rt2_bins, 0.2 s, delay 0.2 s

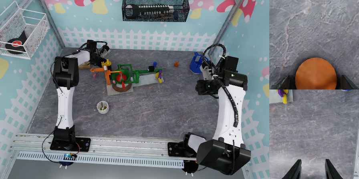R 237 -336 230, 48 7 -87, 14 -99 0, 36. L 574 209 16, 48 -36 -80, -58 -81 2, 75. Camera -198 -32 845, 56 2 -83, 5 -100 1

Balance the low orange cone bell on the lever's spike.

0 128 128 128 128 128 128 151 129 129 129 128 128 129 158
